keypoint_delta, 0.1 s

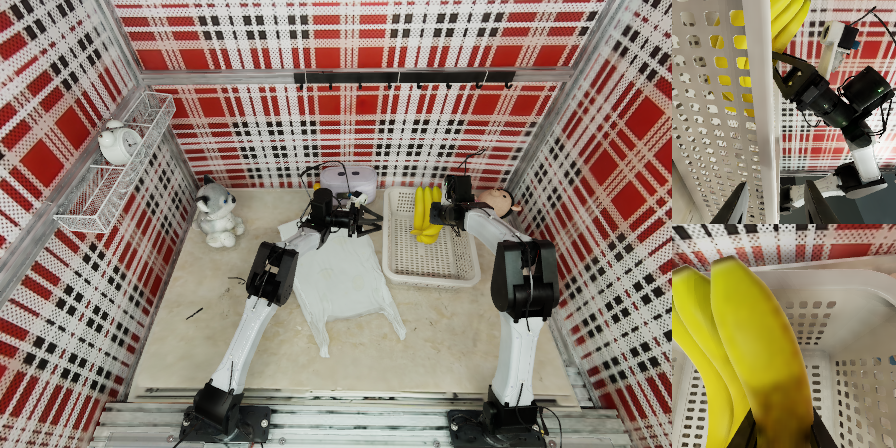R 320 799 671, 0 77 64, 99 7 -8, 31. L 118 785 627, 99 1 -14, 1 -100 -1, 43. Camera 893, -1 78 62, 100 1 0

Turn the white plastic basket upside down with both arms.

R499496506533497505471493510 L517504500500503510500494507
